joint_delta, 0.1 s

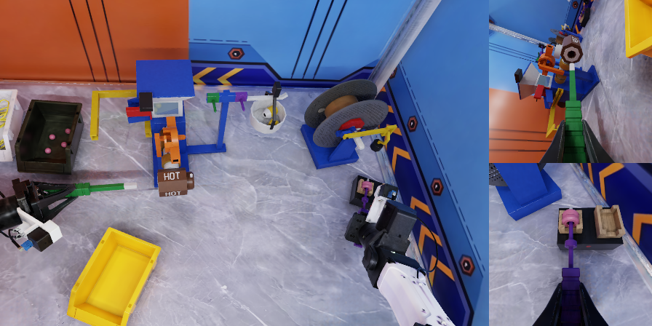R joints -22 73 27 0 0 1, 300 -427 59, 65 -26 -71, -39 -92 -1, 20. L joints 16 100 41 21 78 108, 359 234 123, 42 -90 -14, -36 -3 -93, 20. Camera 6 2 847, 50 -16 -85, -9 -99 14

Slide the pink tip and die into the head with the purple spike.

R501442509455494496486 L500500500500500500487
